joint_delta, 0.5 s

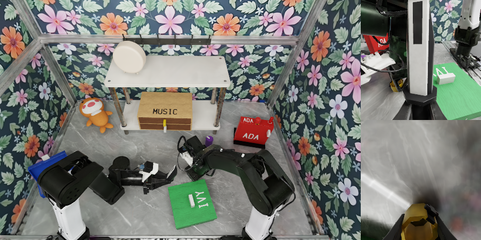R joints 33 100 56 -30 -1 -4, 289 -114 15, 20 15 -97, 61 -79 0, 37. L joints -32 107 23 76 57 7, 216 0 112, 0 -100 -9, -100 0 0, 21. Camera -130 -44 883, 64 -1 -76, 0 -100 1

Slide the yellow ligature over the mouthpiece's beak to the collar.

R502479522436496487495 L500500500500500500489
